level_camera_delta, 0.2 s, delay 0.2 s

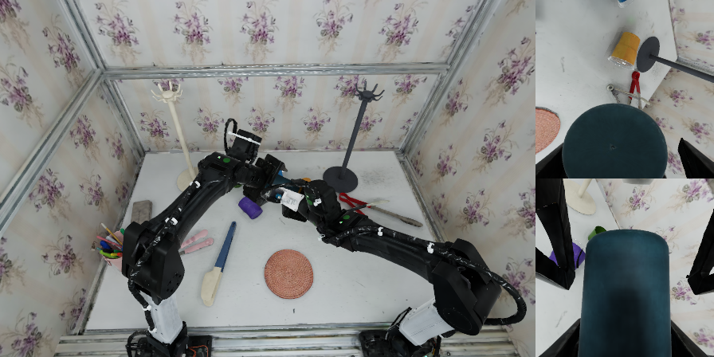R 70 673 508, -43 41 80, 42 -69 58, 67. L 28 646 520, 59 72 35, 47 -66 58, 93. Camera 877, 0 77 64, 100 0 0

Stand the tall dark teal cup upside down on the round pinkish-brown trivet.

R500500500500500500489 L499510503500498502500
